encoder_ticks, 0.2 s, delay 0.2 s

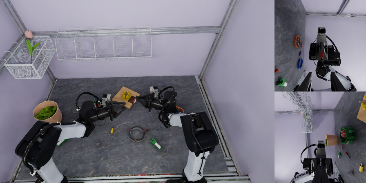R joints 13 107 51 55 -56 92, 412 -70 188, 38 92 -2, -5 0 -100, 1. L joints -26 101 44 55 42 -90, 361 6 189, 38 -92 -3, 5 -1 100, 34. Camera -106 -60 888, 63 -1 -78, -2 -100 -1
2193,3260,2624,2672,1413,3090,1,1758,3201,2548,2669,2527,1029,34

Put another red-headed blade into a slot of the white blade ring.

2195,3260,2624,2676,1413,3092,0,1759,3202,2551,2673,2524,1029,34
